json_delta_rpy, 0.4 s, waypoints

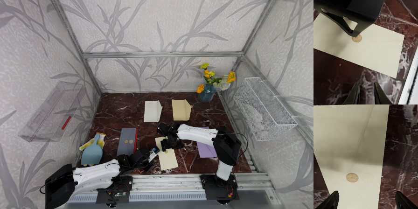R 189 -33 48, -2 2 -100, 16 -99 -3, 83. L 115 74 46, 27 -62 -74, -85 -51 11, 23. Camera -120 60 886, 63 -1 -78, -2 -100 0

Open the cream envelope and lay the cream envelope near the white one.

{"right": {"position": {"x": -0.1, "y": -0.1, "z": 0.1}, "rotation": {"roll": 0.1, "pitch": 0.0, "yaw": 0.0}, "grip": 0.89}, "left": {"position": {"x": -7.2, "y": -31.8, "z": 13.0}, "rotation": {"roll": -7.2, "pitch": -8.4, "yaw": -6.0}, "grip": 0.15}}
